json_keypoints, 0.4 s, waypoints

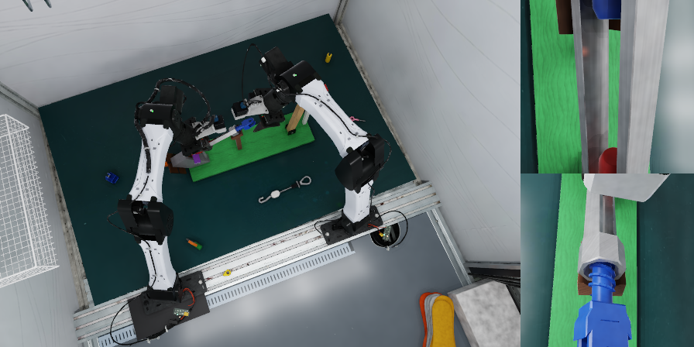R 380 -100 204, 5 59 -81, 100 2 8, 61. L 379 54 139, -14 -42 -90, -99 6 13, 29. Camera 9 12 1093, 23 -8 -97, -34 -94 0
{"right": {"points": [374.0, -170.8, 301.5, 339.9, -101.4, 201.1, 420.8, -99.4, 207.9]}, "left": {"points": [395.5, 104.7, 246.8, 354.7, 55.4, 142.4, 402.7, 52.4, 136.3]}}

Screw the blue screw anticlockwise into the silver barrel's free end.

{"right": {"points": [375.5, -171.9, 296.5, 341.1, -102.3, 197.1, 418.5, -99.9, 202.2]}, "left": {"points": [395.8, 104.2, 245.1, 369.8, 54.3, 138.6, 389.6, 53.1, 136.2]}}
